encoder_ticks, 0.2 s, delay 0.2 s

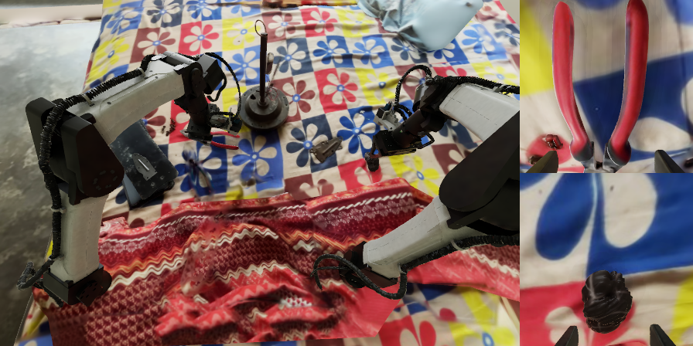R joints -27 112 82 -60 0 -32, 325 -472 53, 1 0 -100, 10 -99 0, 51. L joints -30 141 125 -73 0 70, 419 68 40, 3 -1 -100, -98 18 -3, 68. Camera 60 -72 577, 37 -3 -93, -4 -100 2
1746,3318,2984,1363,2047,1680,51,1706,3650,3472,1222,2044,2846,68

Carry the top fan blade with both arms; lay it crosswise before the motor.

1934,2946,2707,1400,2026,1962,42,1857,3513,3347,1224,2193,2717,40
